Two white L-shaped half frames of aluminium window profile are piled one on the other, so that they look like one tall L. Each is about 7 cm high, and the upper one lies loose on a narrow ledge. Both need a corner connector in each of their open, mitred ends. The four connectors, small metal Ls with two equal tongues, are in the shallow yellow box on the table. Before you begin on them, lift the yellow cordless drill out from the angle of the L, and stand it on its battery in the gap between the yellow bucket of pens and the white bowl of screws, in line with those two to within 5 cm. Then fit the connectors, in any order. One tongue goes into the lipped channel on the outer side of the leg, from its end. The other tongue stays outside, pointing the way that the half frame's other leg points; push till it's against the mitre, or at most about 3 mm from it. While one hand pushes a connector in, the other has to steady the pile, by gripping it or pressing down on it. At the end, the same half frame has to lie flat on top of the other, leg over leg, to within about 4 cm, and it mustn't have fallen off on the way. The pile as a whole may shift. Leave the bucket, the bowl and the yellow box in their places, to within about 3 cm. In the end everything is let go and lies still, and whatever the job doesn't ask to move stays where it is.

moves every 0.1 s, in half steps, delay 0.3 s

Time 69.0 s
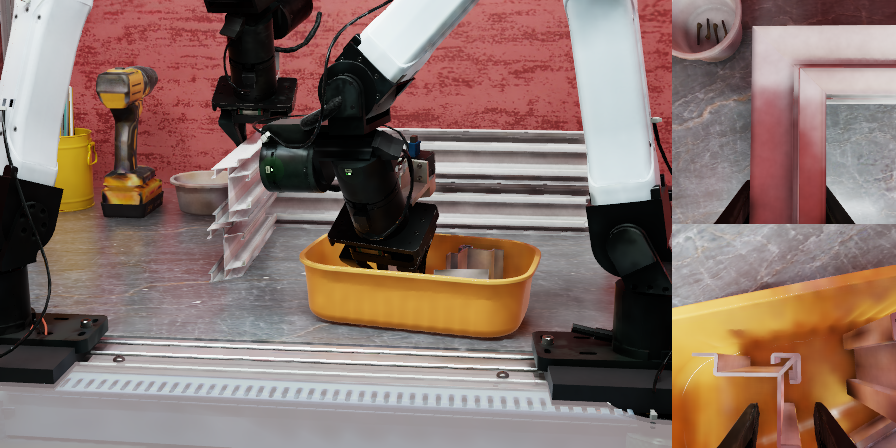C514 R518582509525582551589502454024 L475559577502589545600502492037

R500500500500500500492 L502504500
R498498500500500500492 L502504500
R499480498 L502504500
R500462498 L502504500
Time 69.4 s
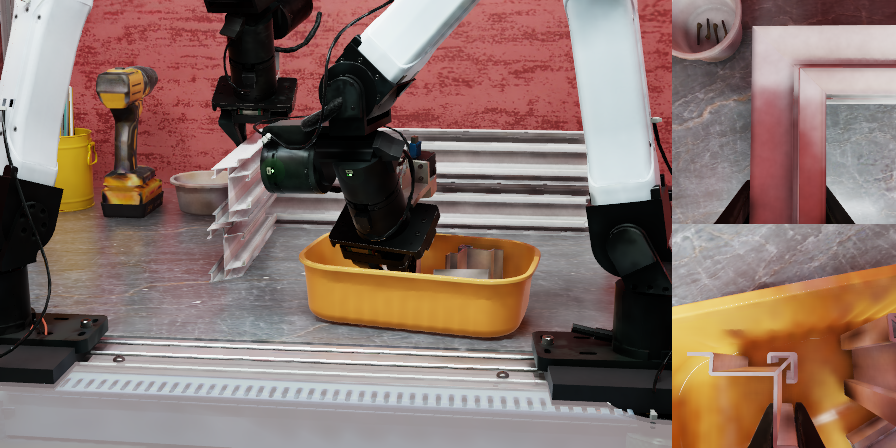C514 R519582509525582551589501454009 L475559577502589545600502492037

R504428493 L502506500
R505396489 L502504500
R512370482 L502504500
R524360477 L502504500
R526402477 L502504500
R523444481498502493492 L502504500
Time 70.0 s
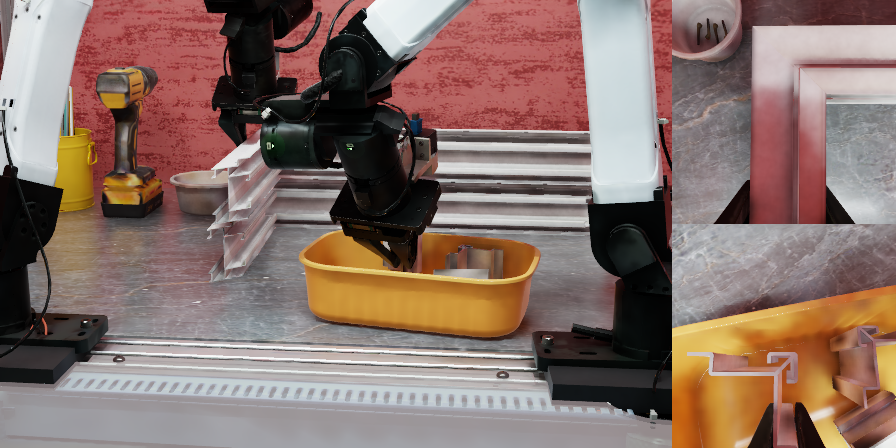C514 R519573509525582551589502454009 L475559577502589545600502492037

R522480485498502491492 L502504500
R513488489 L502504500
R504488493 L502504500
R501490494 L502504500
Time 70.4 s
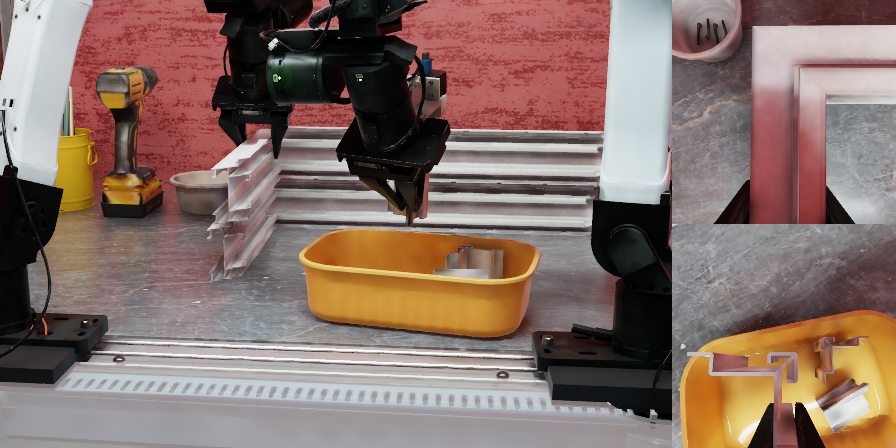C514 R521560508525582551589502454009 L475559577502589545600502492037

R499490496 L502506500
R498490500 L502504500
R498492501 L502504500
R498494501 L502504500
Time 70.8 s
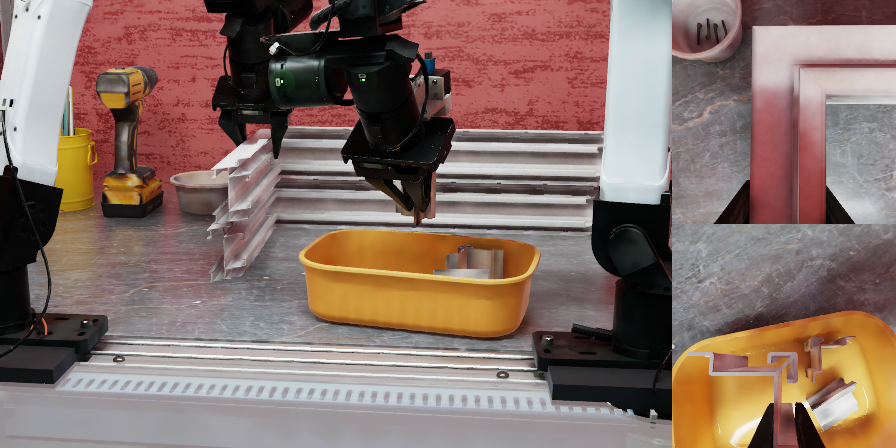C514 R522560506527582551588500453009 L475559577502589545600502492037

R498496501 L502504500
R498496500 L502504500
L502504500
L502504500
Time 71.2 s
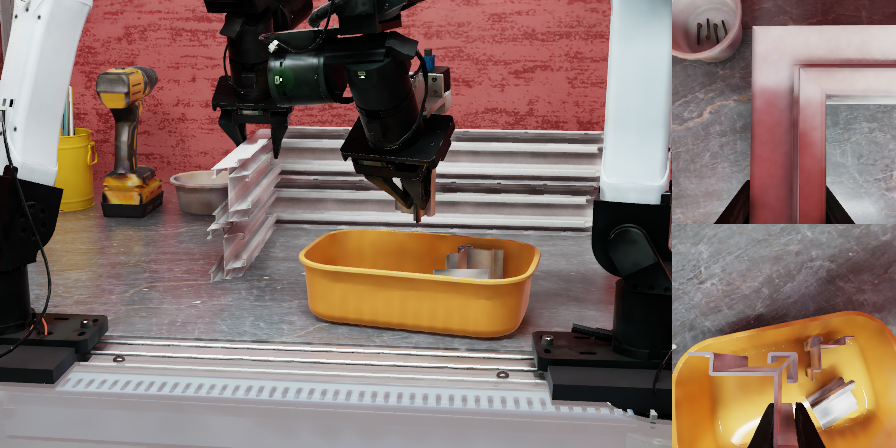C514 R522559506527582551588500453009 L475559577502589545600502492037

L502504500
L502504500
L502504500
R519500515493498502492 L502504500
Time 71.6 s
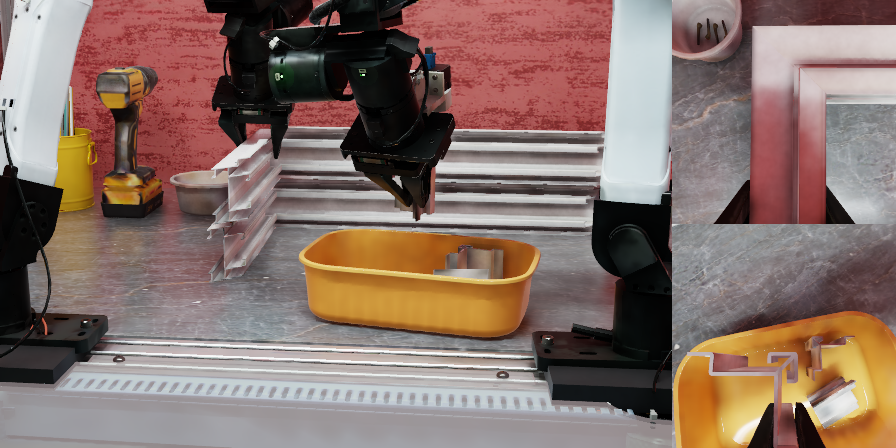C514 R522558506526582551588501453009 L475559577502589545600502492037

R539498528489498503492 L502504500
R558500541484496506492 L502504500
R569508545478494507492 L502504500
R560516539474490506492 L502504500
R552518539472486506492 L502504500
R548520540473482508492 L502504500
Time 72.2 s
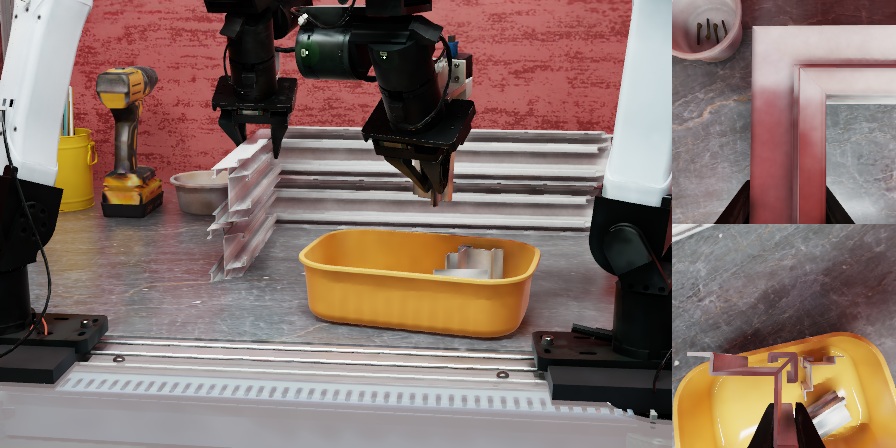C514 R529555512525584549587503451009 L475559577502589545600503492037

R546520538475482510492 L502504500
R548518540476480513492 L502504500
R545518544480478514492 L502504500
R543516545482478514492 L502504500
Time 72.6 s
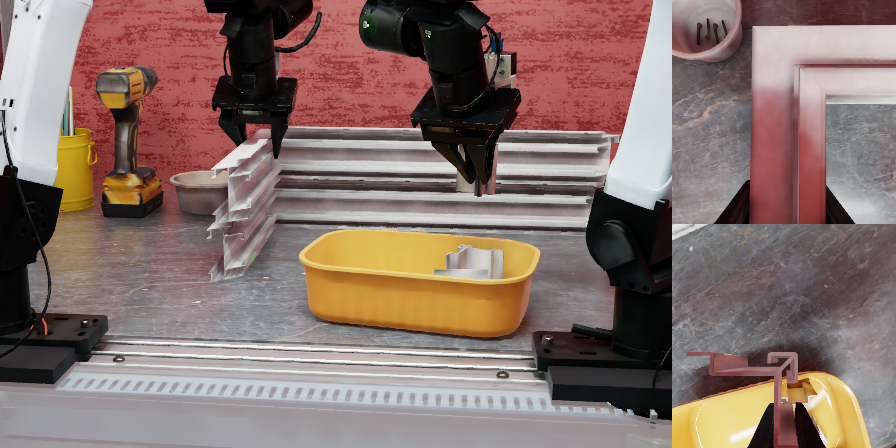C514 R541555519524589540586499450009 L475559577502589545600503492037

R540514549488476518492 L502504500
R540512555491474519492 L502504500
R535510558495476519492 L502504500
R535508566499474520492 L502504500
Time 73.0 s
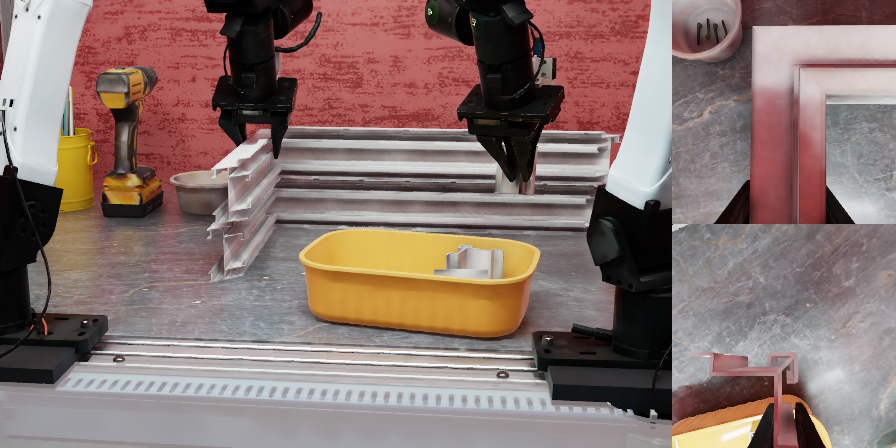C514 R554556525521593531587497451009 L475559577502589545600503492037

R536508572503472521492 L502504500
R536506572505474522492 L502504500
R538506575509472521492 L502504500
R539506579514472520492 L502504500
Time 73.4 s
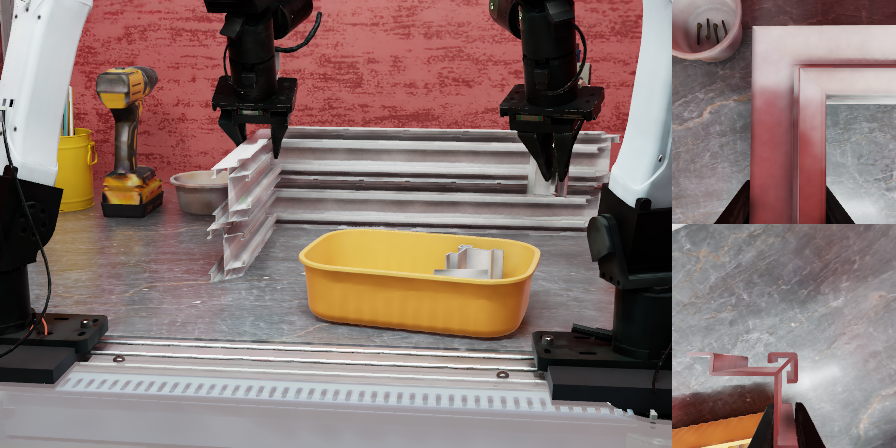C514 R565557531514595527589499455009 L475559577502589546600503492037

R539506577516474518492 L502504500
R542506580519474517492 L502504500
R546504583521472515492 L502504500
R546504583523474514492 L502504500
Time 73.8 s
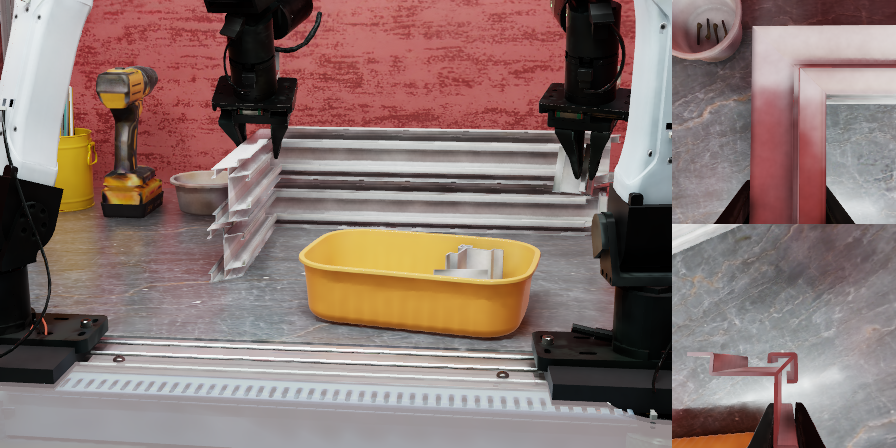C514 R575558539507596527591505460009 L475559577502589546600503492037

R550506584526474510492 L502504500
R551506586529474509492 L502504500
R551504586529474507492 L502504500
R555504587534476504492 L502504500
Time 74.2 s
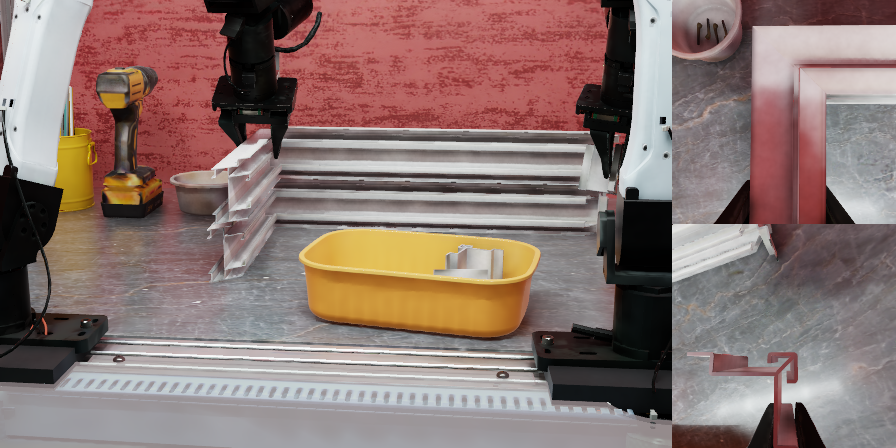C514 R585559546501595531593510466009 L475559577502589546600503492037

R559504588536474503492 L502504500
R557502586536476503492 L502504500
R557500588537476501492 L502504500
R550498584537476501492 L502504500
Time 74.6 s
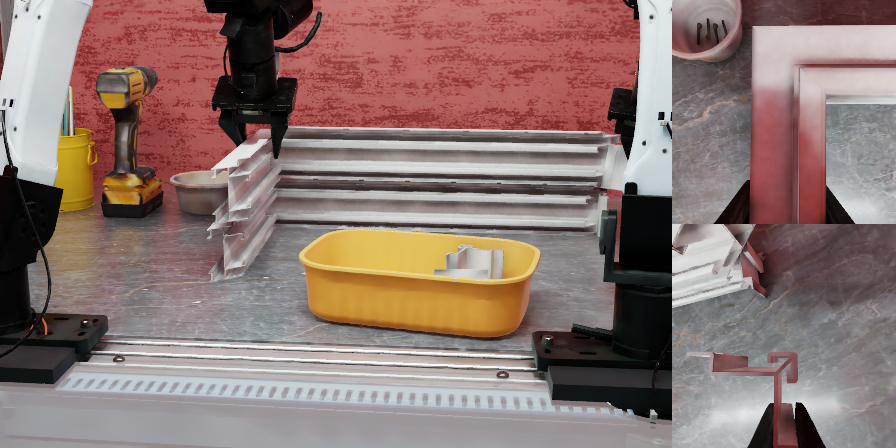C514 R595561554498593538595513473009 L475559577502589546600503492037

R543498576535478500492 L502504500
R537496569531480499492 L502504500
R529494558529482501492 L502504500
R519494556524484502492 L502504500
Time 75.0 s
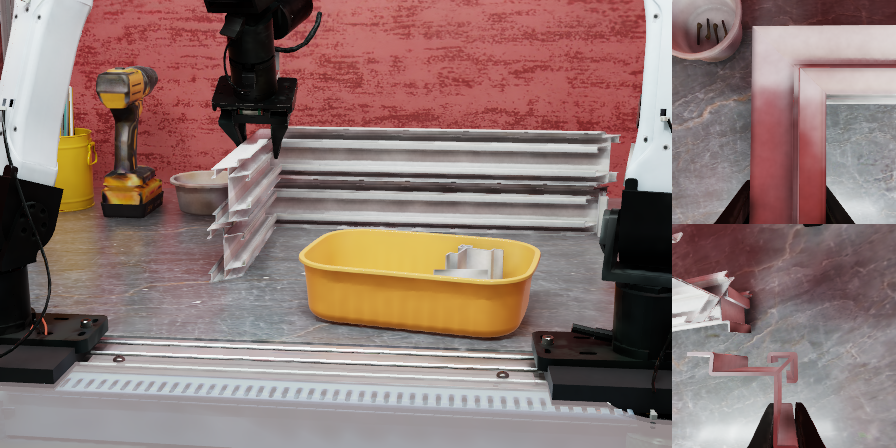C514 R604563562497588547597514480009 L475559577502589546600503492037

R514496555522486503492 L502504500
R510500552520488503492 L502504500
R509502547517490504492 L502504500
R508502545517490504492 L502504500
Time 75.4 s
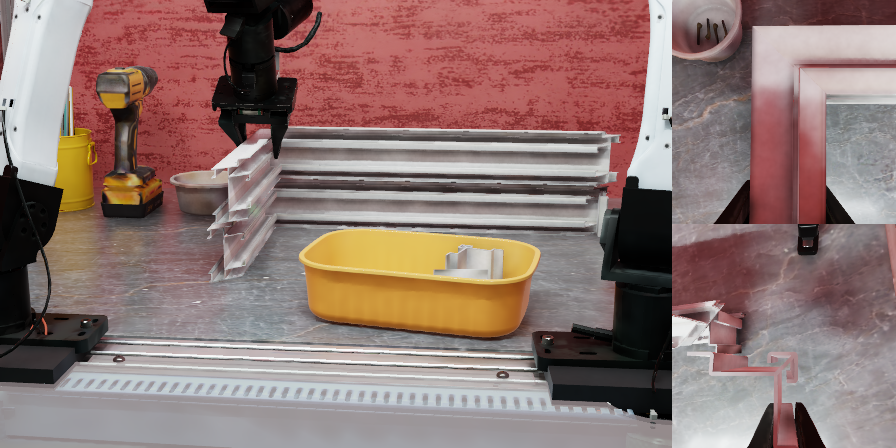C514 R609564567496585552598514485009 L475559577502589546600503492037

R508500545517490504492 L502504500
R508500545517490504492 L502504500
R505500538516492504492 L502504500
R504498534516492504492 L502504500
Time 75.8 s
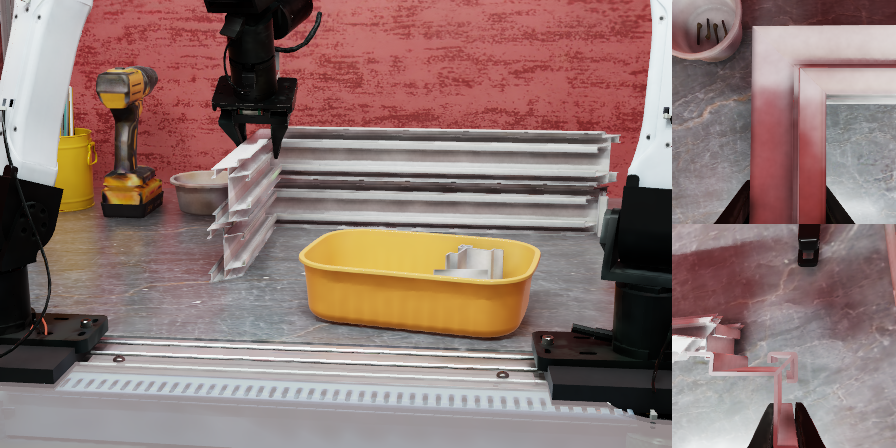C514 R610564570495584553598514486009 L475559577502589546600503492037

R503498530514492503492 L502504500
R502498527513492505492 L502504500
R502498527513492505492 L502504500
R502500525513492505492 L502504500
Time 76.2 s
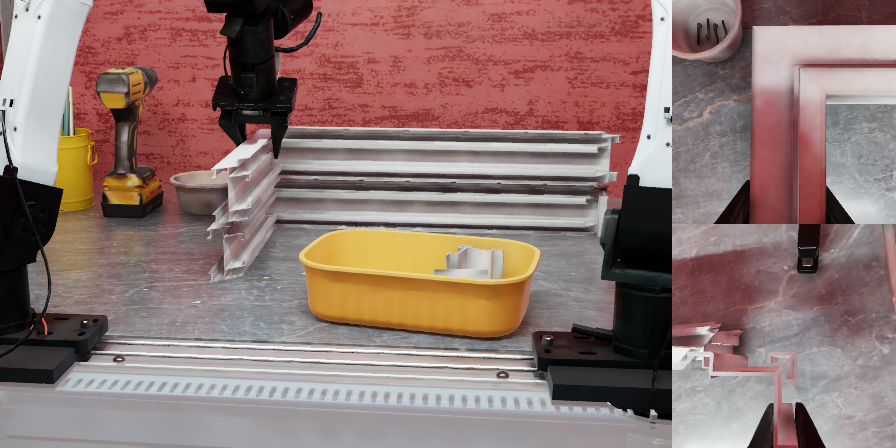C514 R611565572495584554598514487009 L475559577502589546600503492037

R501502521511492505492 L502504500
R502498517510494502492 L502504500
R501494513508496500492 L502504500
R500494508 L502504500
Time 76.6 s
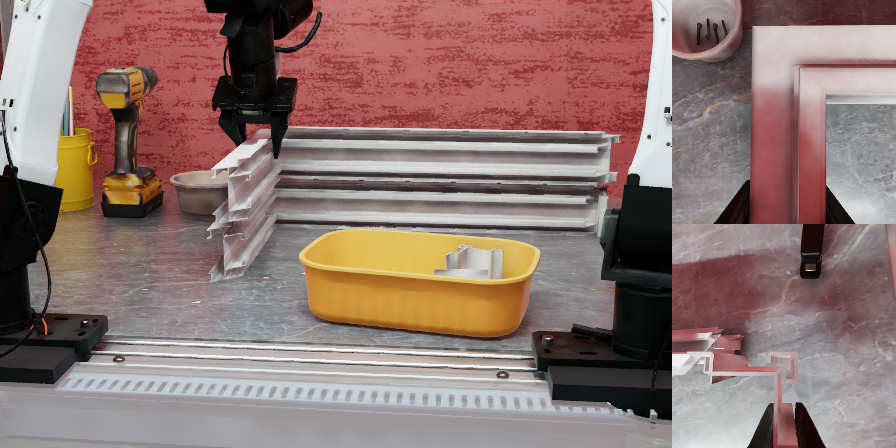C514 R611565574493583556598516489009 L475559577502589546600503492037

R500496502 L502504500
L502504500
L502504500
R499502496 L502504500
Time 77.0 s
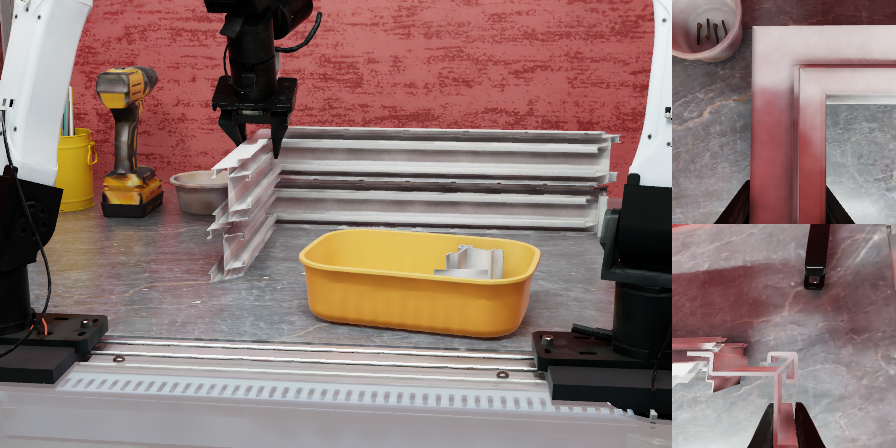C514 R611564576492580559598517492009 L475559577502589546600503492037

R499502496 L502504500
L502506500
R499502496 L502504500
R499502496 L502504500
L502504500
R499502496 L502504500
R492502498 L502504500
R488504499 L502506500
R479504501 L502504500
R477502503 L502504500
R474498506500500502492 L502504500
R475492508 L502504500
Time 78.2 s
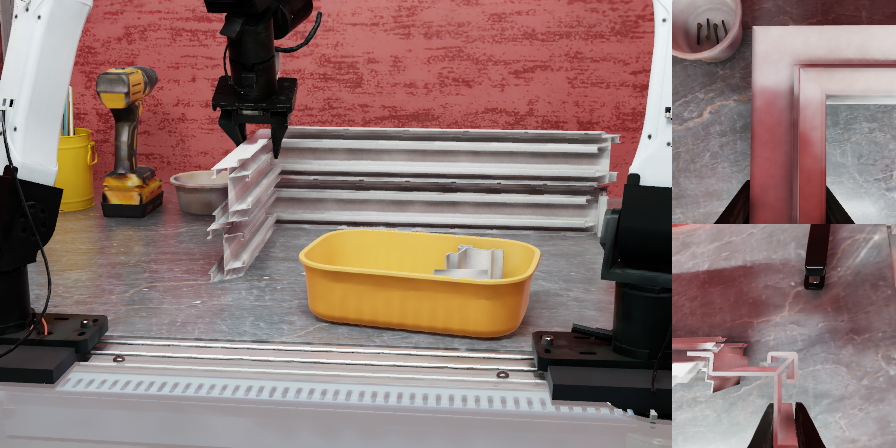C514 R611565575492580559598517491009 L475559577502589546600503492037

R480490507 L502504500
R478490505 L502504500
R483490504 L502504500
R483490504 L502504500
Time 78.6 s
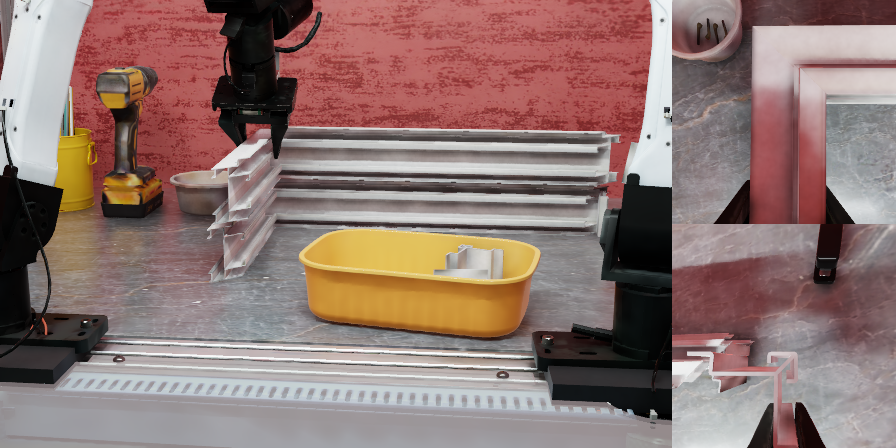C514 R608566576491581558598517492009 L475559577502589546600503492037

R485490504 L502504500
R489488503 L502504500
R491486504505502497492 L502504500
R495482505507502498492 L502504500
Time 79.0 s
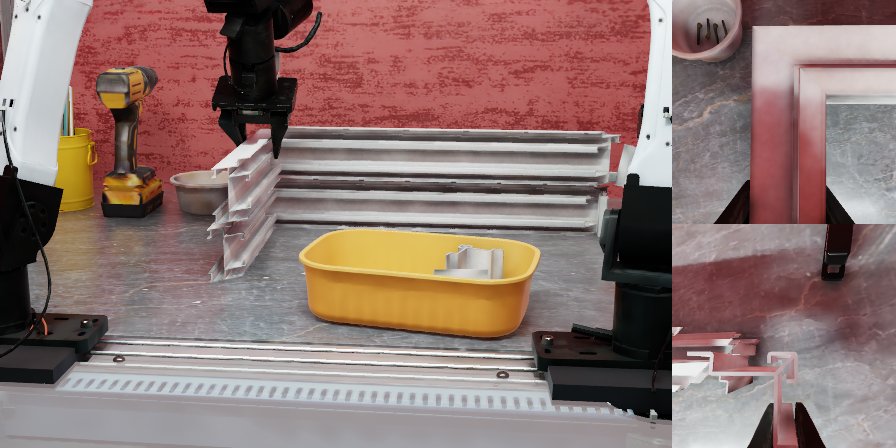C514 R606567576490582557598518491009 L475559577502589546600503492037

R495482505507502498492 L502504500
R495482505 L502504500
R495482505 L502504500
R495484505 L502504500
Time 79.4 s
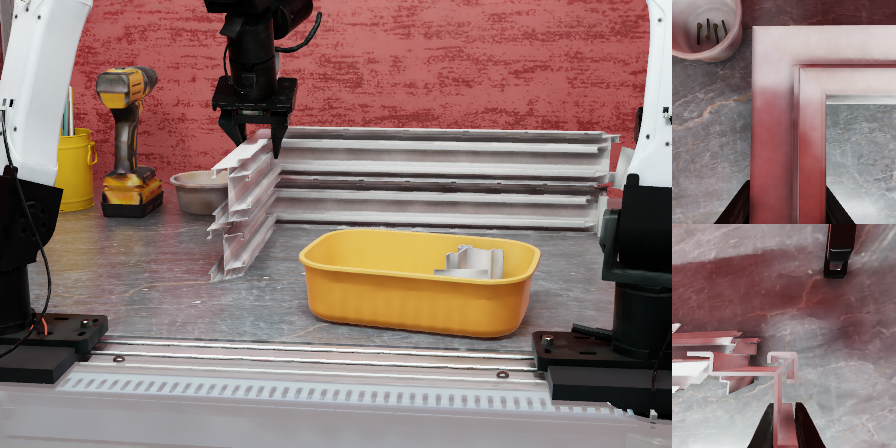C514 R605568576490582557598518491009 L475559577502589546600503492037

R497490503 L502504500
R500496502 L502504500
L502504500
L502504500
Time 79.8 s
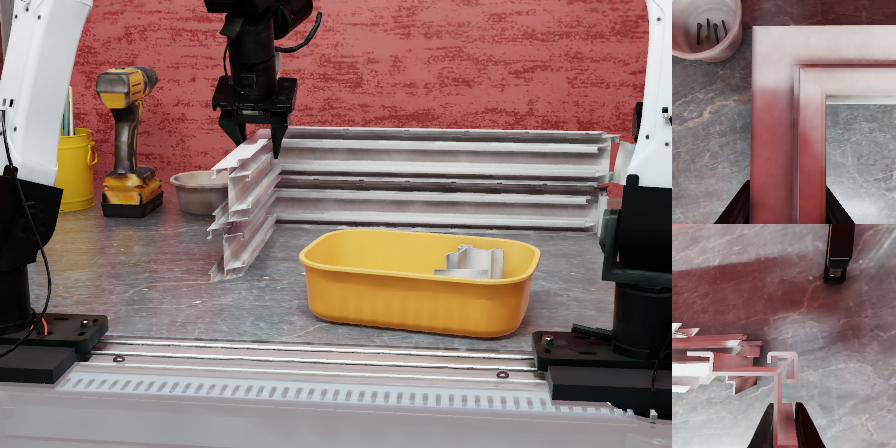C514 R604566576491580559598517491009 L475559577502589546600503492037

L502504500
L502504500
R496504501 L502504500
R491506502 L502504500
R489504503499498494492 L502504500
R489498503497498485492 L502504500
R489494503497498479492 L502504500
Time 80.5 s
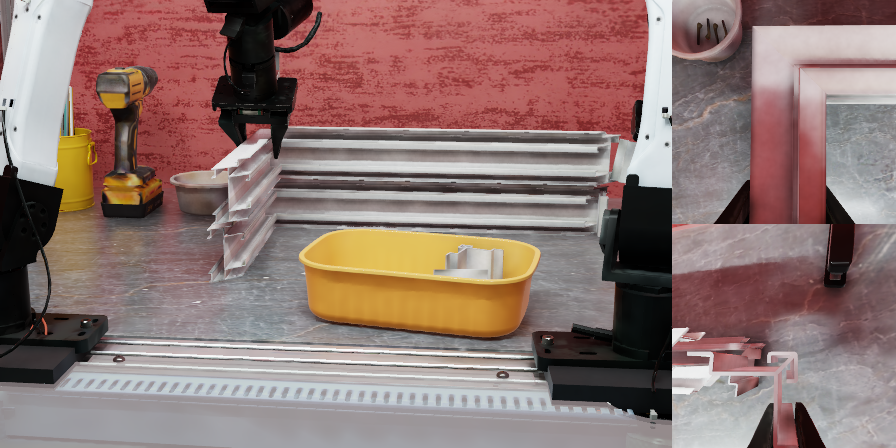C514 R604566577492580559598517491009 L475559577502589546600503492037

R491492502498500475492 L502504500
R494494501498500475492 L502504500
R500494500497502477492 L502504500
R501494502498502483492 L502504500
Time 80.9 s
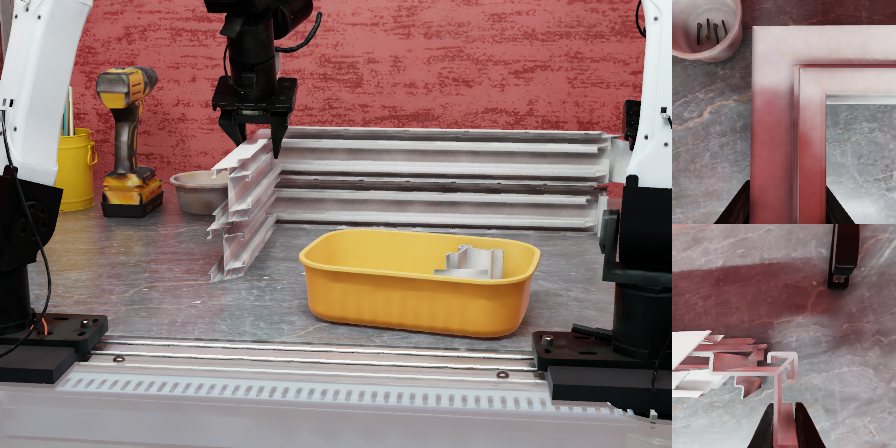C514 R602565577496581559599511491009 L475559577502589546600503492037

R499494504498500489492 L502504500
R495496505499500494492 L502504500
R490496506 L502504500
R490496506 L502504500
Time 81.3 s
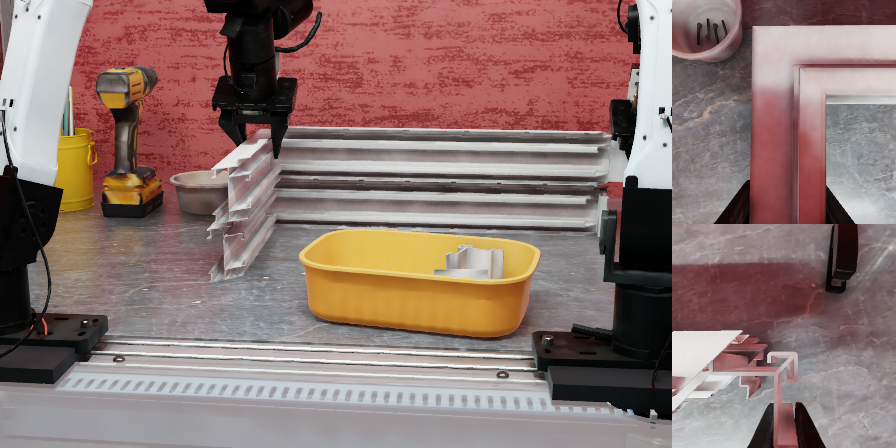C514 R600564577503582558600502491009 L475559577502589546600503492037

R492496506 L502504500
R492496506 L502504500
R492496506 L502504500
R492496506 L502504500
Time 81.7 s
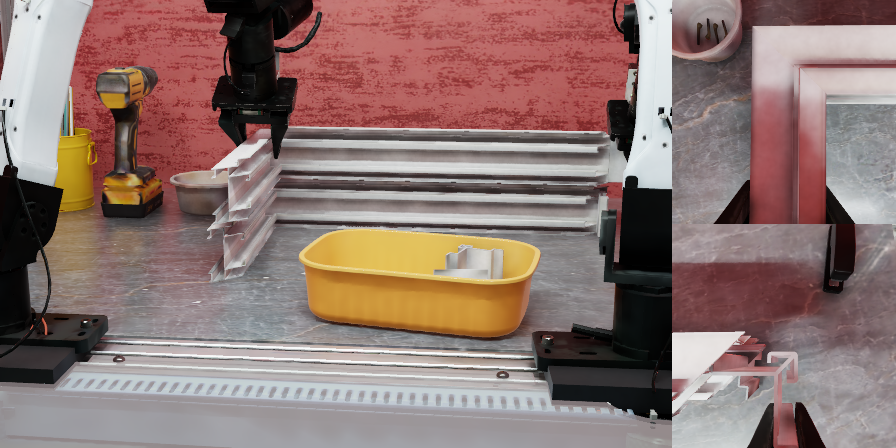C514 R600564577505582557600500490009 L475559577502589546600503492037

R492496506 L502504500
R492496506 L502504500
R492496506 L502504500
R492496506 L502504500
R492496506 L502504500
R494496507 L502504500
R494496507 L502504500
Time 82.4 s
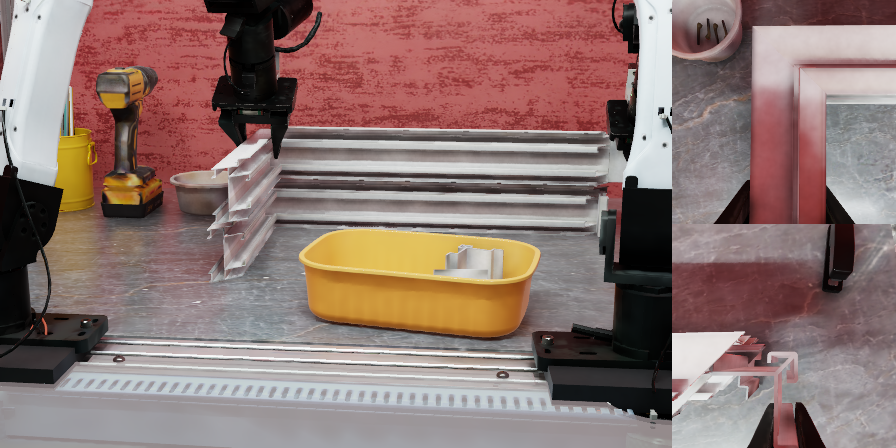C514 R600564577506582557599500490009 L475559577502589546600503492037

R495496505 L502504500
R494496507 L502506500
R494496507 L502504500
R494496507 L502504500
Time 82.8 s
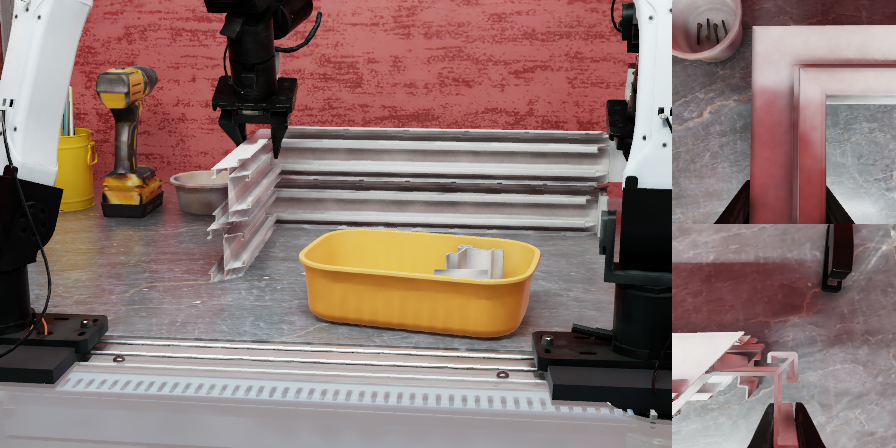C514 R600564577507582557599499489009 L475559577502589546600503492037

R494498507 L502504500
R494498507 L502504500
R488500505503490505492 L502504500
R484502506502484507491 L502504500
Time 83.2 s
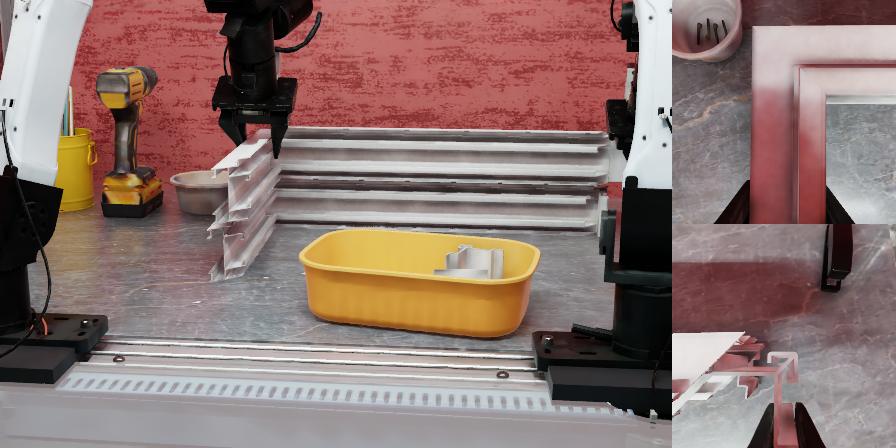C514 R600564577507582557599499489009 L475559577502589546600503492037

R486502509502486507492 L502504500
R487502511502488509492 L502504500
R483502512502490509492 L502504500
R481502512502492509492 L502504500
R476504507502494511492 L502504500
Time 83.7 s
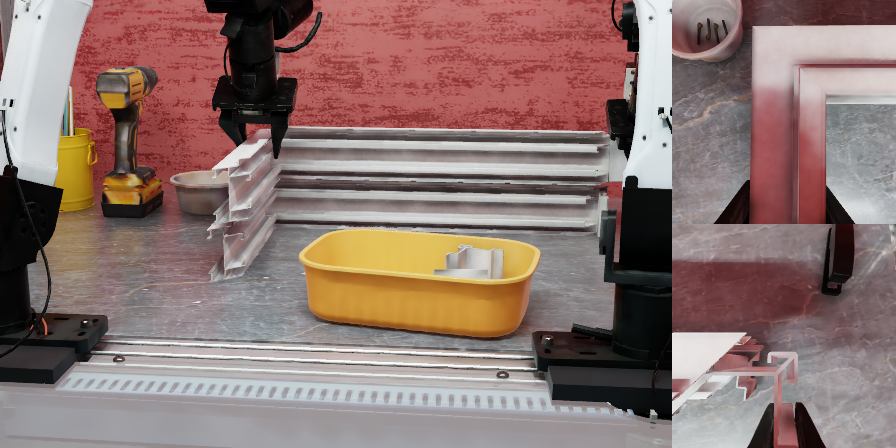C514 R600564578507582557600498492009 L475559577501589546600503492037

R468504503502492511492 L502504500
R463504501502492511492 L502504500
R457504500502492511492 L502504500
R457504500502492511492 L502504500
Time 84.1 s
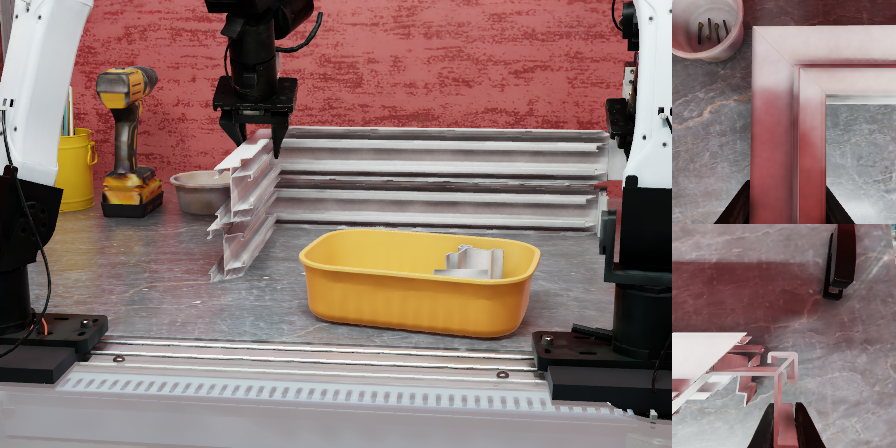C514 R600564579506582557600498493009 L475559577501589546600502493037

R451504498502492511492 L502504500
R445506497502490509492 L502504500
R441506498500490508492 L502504499
R441506496500488510492 L502504499
R440506494500490510492 L502504499498506500490
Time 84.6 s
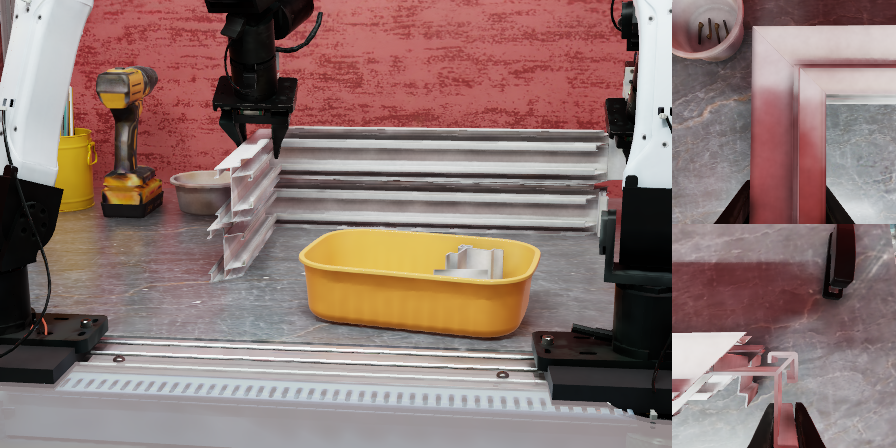C514 R600564579507582557600498491009 L475559577501589546600502493037

R438504491500492508492 L502504499498506500490
R440506492500490508492 L502504499498506500490
R441504490500488510492 L502504499498506500490
R441504488499486512492 L504506499498508500490
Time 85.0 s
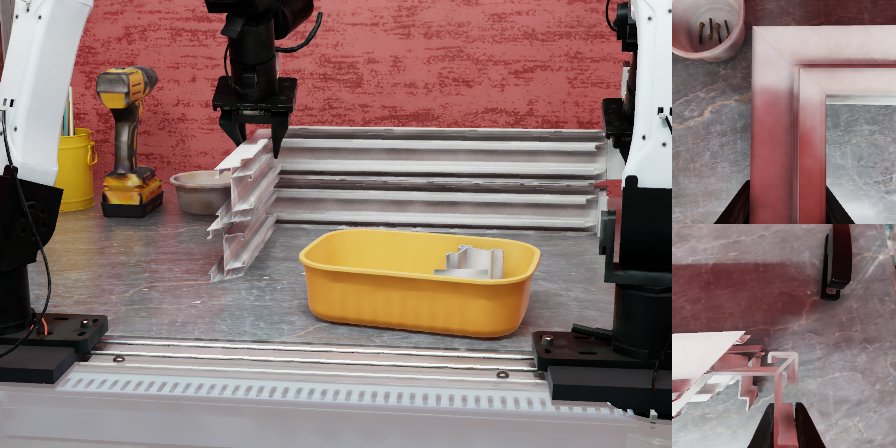C514 R600564580509581557599497488009 L475559577501589546600502494037

R441504488499484512492 L504504499498508500490
R441504488499484512492 L504504499498508500490
R443504488500484510492 L504504499498508500490
R443504488500484510492 L505504497498508500490
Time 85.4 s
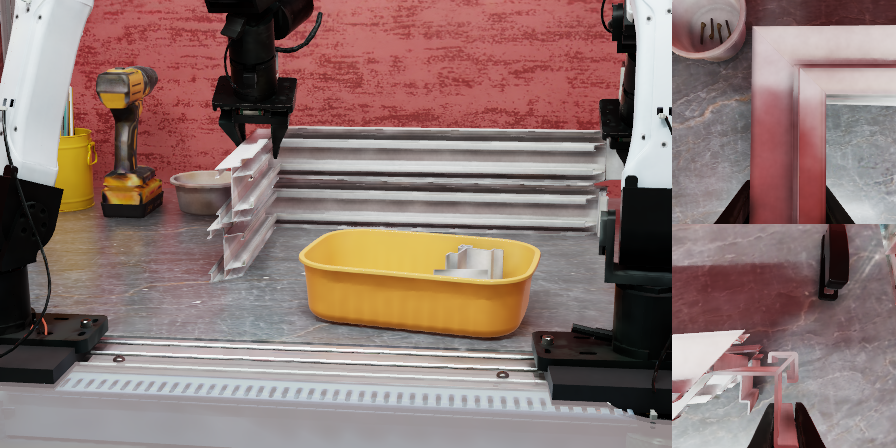C514 R599564580511581557599496486009 L475559577501589546600503494037

R441504488500484510492 L505504497498508500490
R443504488500484510492 L504504499498508500490
R443504488500484510492 L504504499498508500490
R443504488499484512492 L504504499498508500490
R443504488499484512492 L505504497498508500490
R443504488499484512492 L505504497498508500490
R500500500500500500492 L502504499498508500490
L504504499498508500490
L504504499498508500490
R496500501 L504504499498508500490
R501500502500496502492 L505504497498508500490
R513502505499490506492 L502504499498508500490
R519502507498488508492 L504504499498508500490
R517504506500490508492 L505504497498508500490
R516506500499496506492 L503504497498508500490
R520510493 L503504497498508500490
R523508491 L503504497498508500490
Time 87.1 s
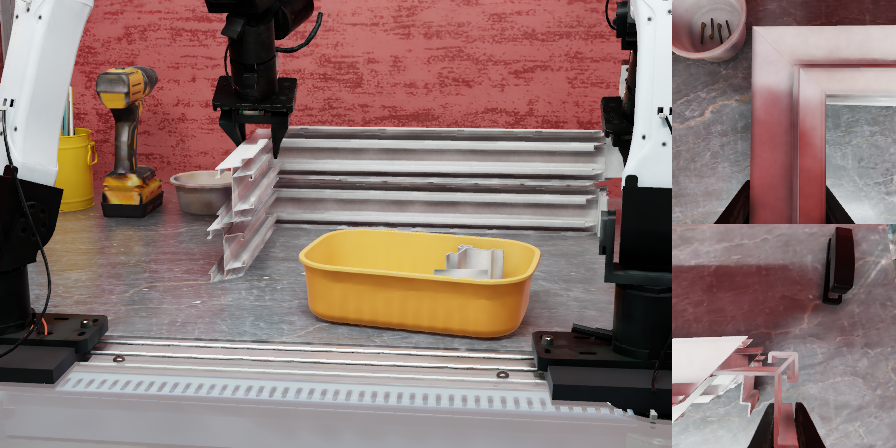C514 R599563582507581558600498491009 L475559577500589546600502494037

R525508492498506501492 L502504499498506500490
R527508492498508501492 L502504499498506500490
R523506491498508500492 L502504499498506500490
R518506492498506500492 L502504499498506500490
